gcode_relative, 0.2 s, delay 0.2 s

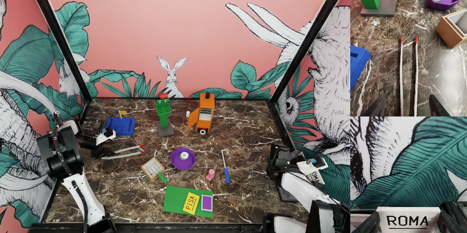R 185 -494 162, 0 -98 -20, -100 0 -2, 79. L 353 352 70, 17 -71 -68, -97 -26 3, 59. Camera -129 65 887, 64 -1 -77, 0 -100 2

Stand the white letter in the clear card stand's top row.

T1 G91 G1 X0.3 Y-1.4 Z-0.6 A0.2 B-0.2 C0.0 S72.8
T2 G91 G1 X0.0 Y0.0 Z0.0 A0.0 B0.0 C0.0 S59.9
